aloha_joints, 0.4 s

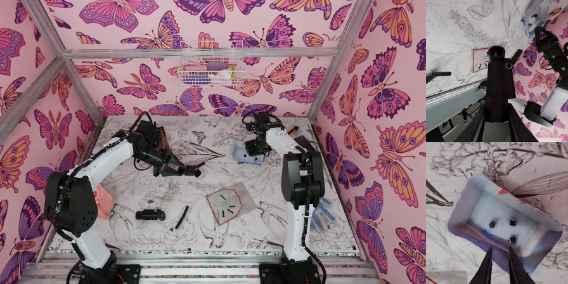R joints 8 120 95 -46 -6 -9, 475 -227 63, 30 14 -94, 31 -95 -5, 20. L joints -17 104 84 -58 53 -54, 315 68 177, -12 -81 -58, 56 -53 63, 30. Camera -116 -51 884, 62 0 -78, 0 -100 -1
[-0.300, 1.810, 1.470, -1.021, 0.925, -0.944, 0.33, 0.134, 2.098, 1.666, -0.800, -0.105, -0.162, 0.22]

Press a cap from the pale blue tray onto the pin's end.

[-0.334, 1.828, 1.538, -1.005, 0.767, -1.142, 0.00, 0.117, 2.123, 1.719, -0.747, -0.059, -0.170, 0.22]
